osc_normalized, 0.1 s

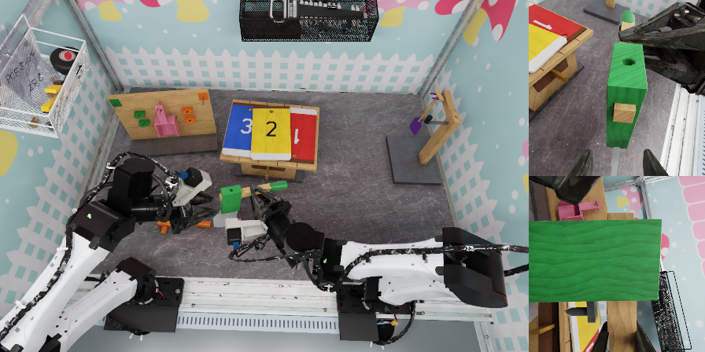R 188 15 255, 83 56 -3, 12 -13 98, 18. L 155 117 242, 28 -81 -52, -90 -40 14, 38. Camera -139 -19 922, 48 2 -87, 4 -100 0

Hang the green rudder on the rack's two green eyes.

[0.000, 0.000, 0.000, 0.000, 0.000, 0.000, 1.00, 0.004, -0.006, 0.011, -0.008, -0.015, -0.014, 0.20]
